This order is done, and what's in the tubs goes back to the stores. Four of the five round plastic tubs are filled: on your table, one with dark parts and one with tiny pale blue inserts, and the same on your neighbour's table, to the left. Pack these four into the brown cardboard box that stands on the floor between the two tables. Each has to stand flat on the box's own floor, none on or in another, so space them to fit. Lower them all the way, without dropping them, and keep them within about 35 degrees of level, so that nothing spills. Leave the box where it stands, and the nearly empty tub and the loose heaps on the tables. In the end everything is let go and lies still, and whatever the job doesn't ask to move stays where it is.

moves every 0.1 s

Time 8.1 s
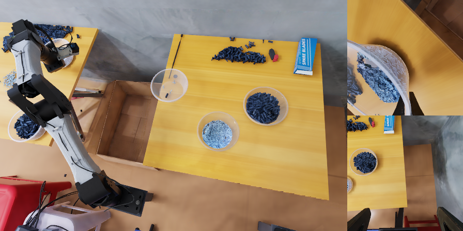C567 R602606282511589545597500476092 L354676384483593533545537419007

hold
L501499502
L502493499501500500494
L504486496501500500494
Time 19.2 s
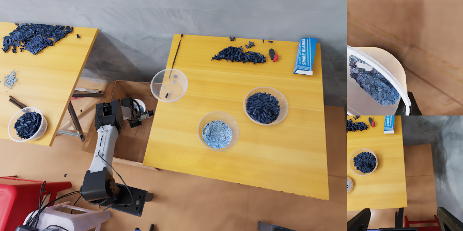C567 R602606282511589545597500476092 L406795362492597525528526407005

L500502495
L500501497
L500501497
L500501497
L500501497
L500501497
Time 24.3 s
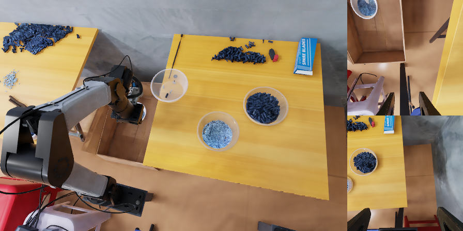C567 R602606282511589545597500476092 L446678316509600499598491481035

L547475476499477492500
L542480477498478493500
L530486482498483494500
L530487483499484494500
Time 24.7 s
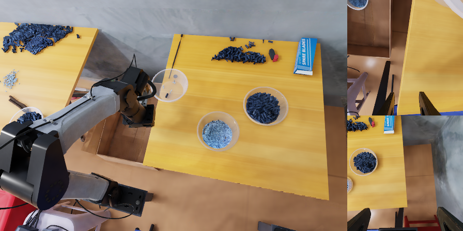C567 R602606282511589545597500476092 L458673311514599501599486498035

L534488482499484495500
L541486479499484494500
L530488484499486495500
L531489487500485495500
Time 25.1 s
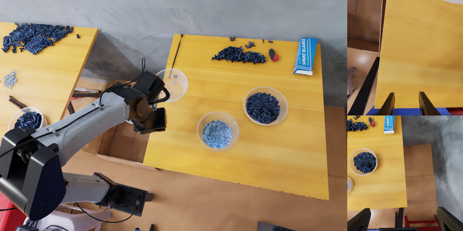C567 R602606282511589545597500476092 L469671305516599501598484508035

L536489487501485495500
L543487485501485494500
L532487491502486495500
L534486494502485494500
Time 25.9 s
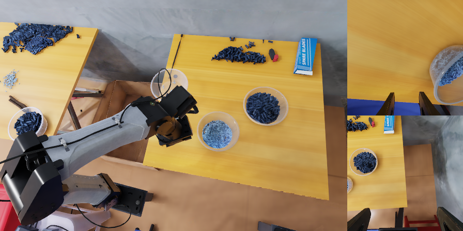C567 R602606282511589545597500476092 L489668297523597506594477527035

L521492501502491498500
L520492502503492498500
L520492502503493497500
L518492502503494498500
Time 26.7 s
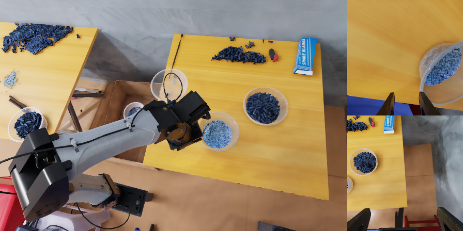C567 R602606282511589545597500476092 L496668295523597508591476535035

L514492503503497497500
L511492504502498498500
L510493504502498498500
L509493504502499498500
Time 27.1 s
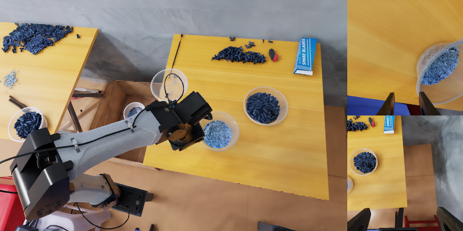C567 R602606282511589545597500476092 L497668295523597509590475536035

L508493503502499499500
L508493504503499499500
L506495503
L503498501
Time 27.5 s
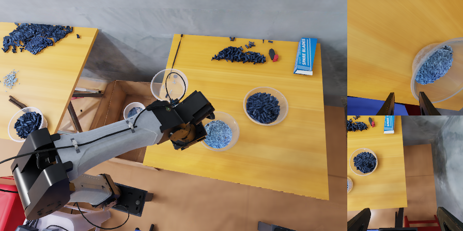C567 R602606282511589545597500476092 L499666296524596511589474537035

L501499501
L501499501
hold
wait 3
L503507500
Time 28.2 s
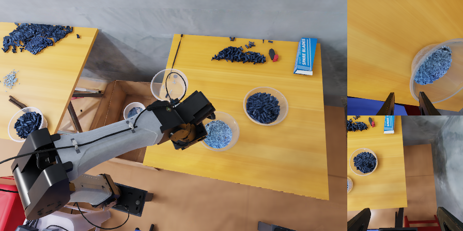C567 R602606282511589545597500476092 L499666297524596512589473537035

L505515501
L505522500
L501526498
L496527496498500502500
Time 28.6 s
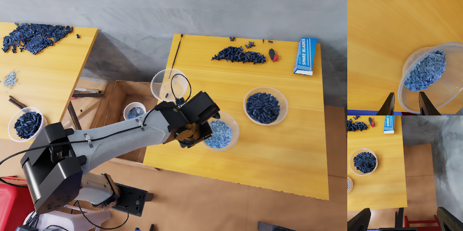C567 R602606282511589545597500476092 L504670299528595514588469536035

L492528494497500503500
L492524493497500504493
L492520494497500504493
L492515493497500503490
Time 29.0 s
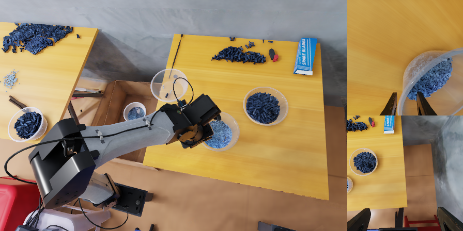C567 R602606282511589545597500476092 L505674299527595514588470536027

L492511493497500503493
L492509493497500503492
L492509493497501503495
L492508494498501503493
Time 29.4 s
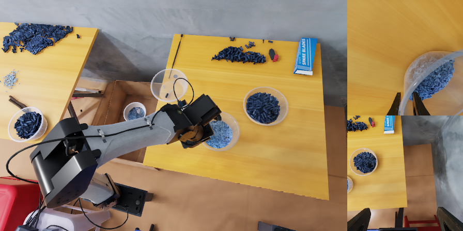C567 R602606282511589545597500476092 L505675299527595514588470536016

L493507494498501503495
L493506494498501502495
L493506494498501502500
L494505494498501502500
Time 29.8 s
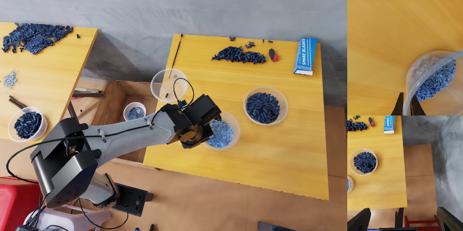C567 R602606282511589545597500476092 L505675299527595514588470536011

L494505494498501502500
L495504495498500502500
L495504495498501502500
L496503495498501502495
L496503496498501502495
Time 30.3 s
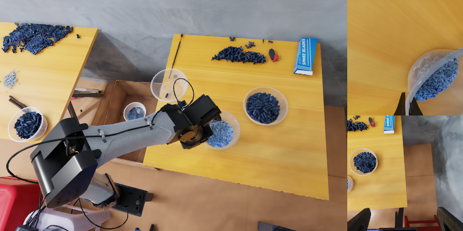C567 R602606282511589545597500476092 L504675299526596513589471536006

L495495496498500501494
L494489495498500501495
L493478495
L493468496
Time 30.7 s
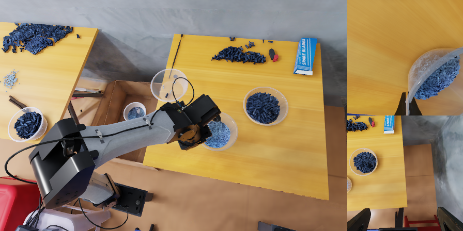C567 R602606282511589545597500476092 L502674298522597511590475537005

L496465498501501497496
L502465502503501494496
L503473503503500494496
L502481503502500495496
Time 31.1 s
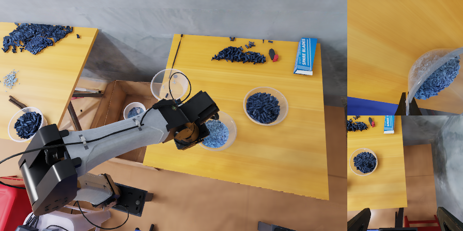C567 R602606282511589545597500476092 L500668296521597510590476537005

L502486502501500496496
L502487502501500496496
L503487502502500496496
L503487503502500496496
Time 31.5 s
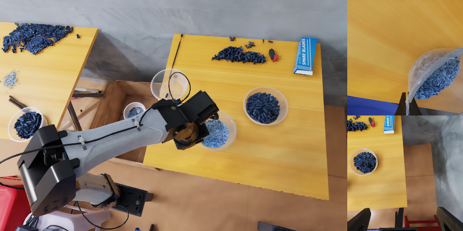C567 R602606282511589545597500476092 L500667296522597511590476537005

L503488502501500497496
L502492501
L501497500
hold
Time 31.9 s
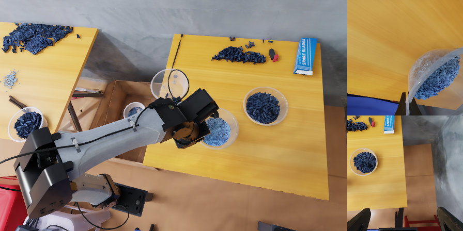C567 R602606282511589545597500476092 L501664297524596512589473537005

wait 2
L485498502
L471496504
L459496505
L452503502499503503496
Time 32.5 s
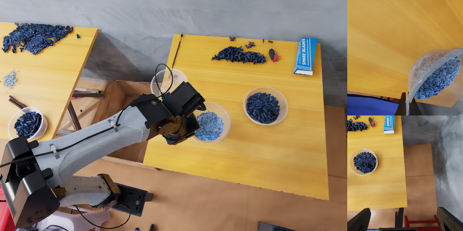C567 R602606282511589545597500476092 L493659300527595514587470539005

L451507500498504504496
L463509497498505503496
L465509497498505503496
L461509497498505503496
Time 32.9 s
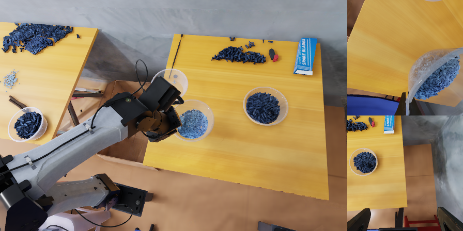C567 R602606282511589545597500476092 L480658301526595514587470538005

L454509498498505504496
L465509497498505503496
L467509498498506502496
L463511497497506502496
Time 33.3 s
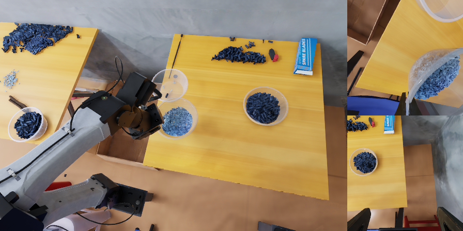C567 R602606282511589545597500476092 L468656303525596515588471538005

L456511498496505503496
L468511496497506502496
L470512497497507502496
L466512496496507501496
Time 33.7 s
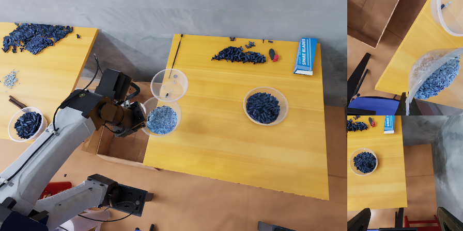C567 R602606282511589545597500476092 L456656305524596515588472539005

L459513498496506501496
L470512497497507501496
L472513497498508501496
L469515498497508500496
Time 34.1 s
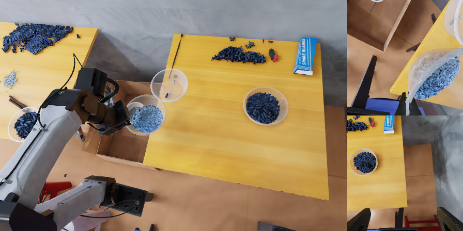C567 R602606282511589545597500476092 L443656307523596516588472538005

L462517501496507500496
L474517498495507500496
L476520501496508499496
L473520505497507499496
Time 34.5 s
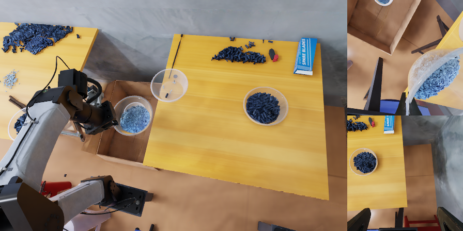C567 R602606282511589545597500476092 L432659308523596514589474538005

L467524509497506499496
L477519508498507499496
L481522511499507499496
L482527516501506499496
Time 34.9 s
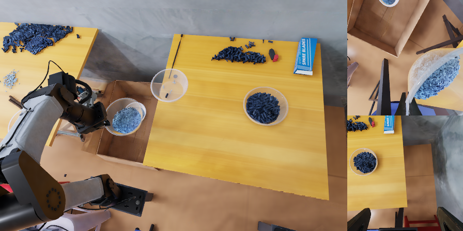C567 R602606282511589545597500476092 L422665311522597512590475536005

L479534518500505498496
L486528509498504498496
L491531508497504498496
L492536511499504498496
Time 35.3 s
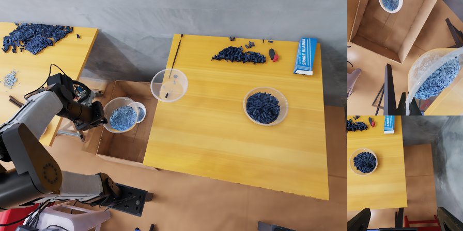C567 R602606282511589545597500476092 L416674316522597513591475533005

L491544511498503498496
L495537503496502497496
L499539500495502497496
L499543502496502497496
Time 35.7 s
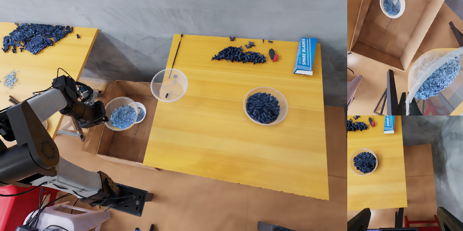C567 R602606282511589545597500476092 L413684322521597514592475532005

L498550503496502497496
L501541497495502496496
L502541496495502496496
L502543499497502497496
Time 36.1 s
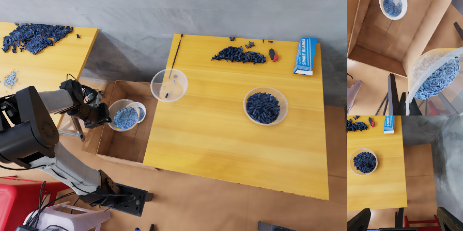C567 R602606282511589545597500476092 L411696325522597513592475531005

L502550501496502497496
L503540497496501497496
L503539499496501497496
L503541503498501498496
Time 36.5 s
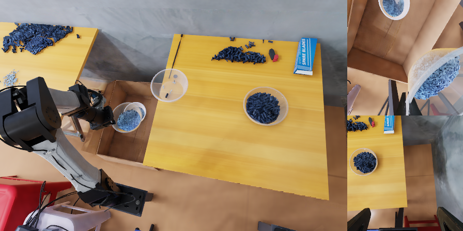C567 R602606282511589545597500476092 L410707327522597513592475530005

L504549503497501497496
L506540496496501497496
L507540497496501497496
L506543501498501498496
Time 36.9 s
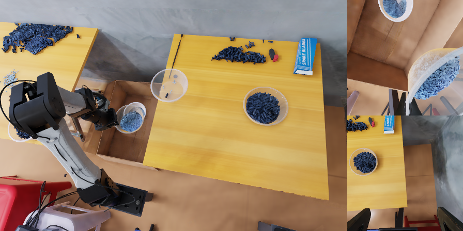C567 R602606282511589545597500476092 L409719330522597513592475530005

L507550502498502498496
L510541494496502497496
L511541493495502497496
L510544498497502497496
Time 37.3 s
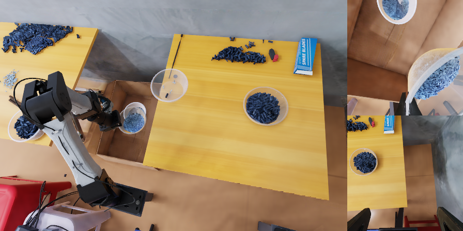C567 R602606282511589545597500476092 L408731333522597512592475530005

L511551500497502498496
L513541493496501497496
L514541491496501497496
L512544495497501497496
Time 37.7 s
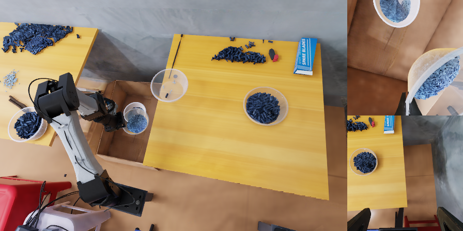C567 R602606282511589545597500476092 L408742335522597513593475528005

L512551496497501497496
L514543490496500497496
L515543488496500497496
L514545491496500497496
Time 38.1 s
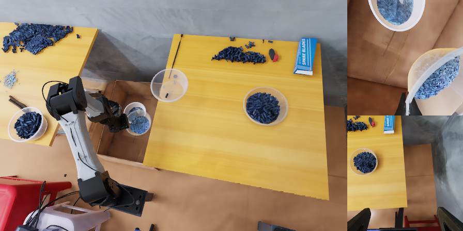C567 R602606282511589545597500476092 L409754338522597513593475527005

L514552493496500497496
L515543487496500497496
L517543486496500497496
L518545488496499497496
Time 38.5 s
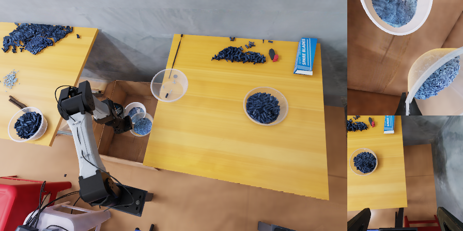C567 R602606282511589545597500476092 L410766340522597512593475527005

L518551490497499497496
L518543484496499497496
L519543485495499497496
L519542491496499497496
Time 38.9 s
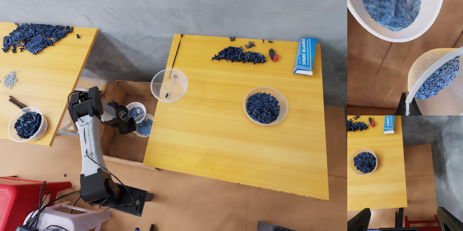C567 R602606282511589545597500476092 L411776342522597513593475527005

L519542493496499497496
L519539486495499497496
L517532481494499497496
L516528481494499497496
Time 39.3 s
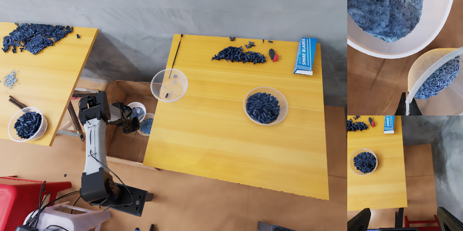C567 R602606282511589545597500476092 L413785346522596514593475527005

L515525484495499497496
L515524485495500497496
L515523482495500497496
L515522480495500497496
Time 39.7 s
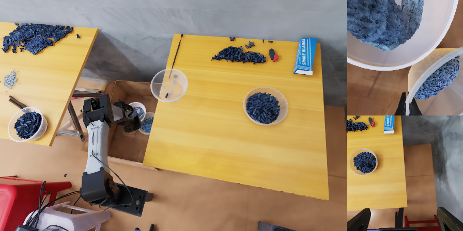C567 R602606282511589545597500476092 L414789349522596514593475527005

L515522479494499497496
L515522480494499497496
L515522481495499497496
L514520479495500498496
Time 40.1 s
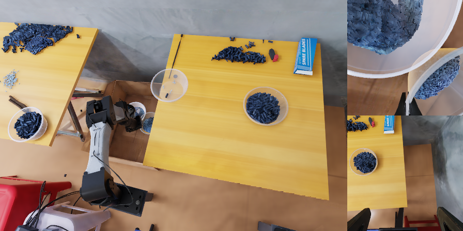C567 R602606282511589545597500476092 L415791350523596514593474527005

L512517477495500498496
L511516476495499498496
L511516476495499498496
L511515476495499498496
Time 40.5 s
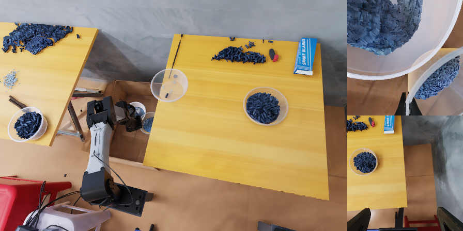C567 R602606282511589545597500476092 L415792350523596514593474527005

L511515476495500498496
L510514478495500498496
L507509485497500498496
L503503494
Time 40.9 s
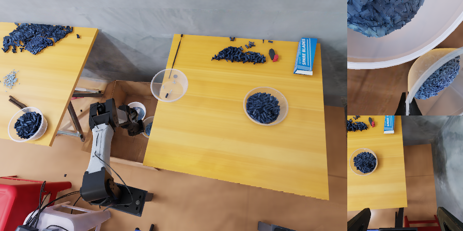C567 R602606282511589545597500476092 L418795344524597510592474528005

hold
hold
hold
L500499500500500500522
